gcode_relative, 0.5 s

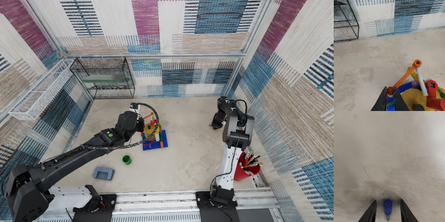R 425 -416 13, -2 -3 -100, -88 48 0, 33. L 364 83 222, 84 -19 -51, -21 -98 1, 10. Camera -45 -60 794, 62 -1 -78, -3 -100 -1

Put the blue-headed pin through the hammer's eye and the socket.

T1 G91 G1 X0.5 Y-0.2 Z0.3 A0.0 B-0.2 C0.0 S0.0
T2 G91 G1 X0.0 Y0.0 Z0.0 A0.0 B0.0 C0.0 S0.0
